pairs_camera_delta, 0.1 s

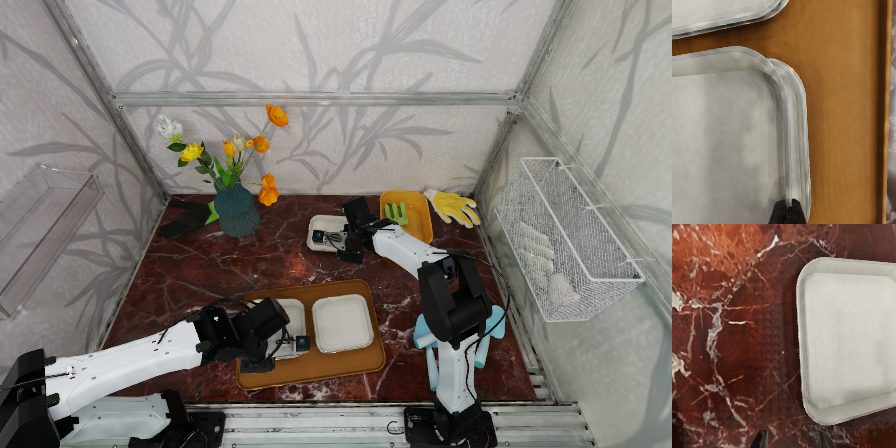R 17 73 955, -35 22 91, 15 -95 29, 26. L -151 294 758, 19 43 88, 6 89 -45, 3. Camera 864, 0 -65 -76

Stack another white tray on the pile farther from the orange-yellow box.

R: position x=-14 y=-3 z=+21 rotation rx=+2.2 ry=-1.0 rz=-3.8 grip=+1 | L: position x=-5 y=+0 z=-1 rotation rx=+0.9 ry=+0.1 rz=+0.2 grip=-3
